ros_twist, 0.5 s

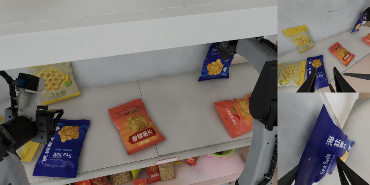R 587 -338 184, 74 -24 -63, -65 -49 -58, 69. L 233 265 278, 80 -29 -52, -33 -94 1, 41. Camera -63 69 682, 64 -5 -76, -8 -100 0

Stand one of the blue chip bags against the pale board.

right_twist: {linear: {x: -0.009, y: -0.009, z: -0.001}, angular: {x: 0.15, y: -0.22, z: 0.27}}
right_gripper: {position: 0.069}
left_twist: {linear: {x: 0.000, y: 0.000, z: 0.000}, angular: {x: 0.00, y: 0.00, z: 0.00}}
left_gripper: {position: 0.040}
